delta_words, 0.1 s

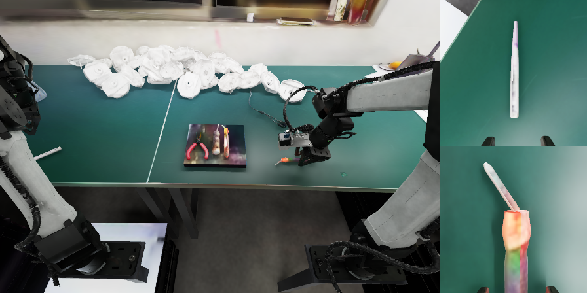R 255 530 378, -26 97 1, -1 -1 100, 38. L -583 429 424, -28 94 -19, -57 0 82, 32. Camera 547, -1 78 63, 100 1 0

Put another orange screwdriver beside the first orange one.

R right 0 close 4 L right 0 tipaway 0 close 1
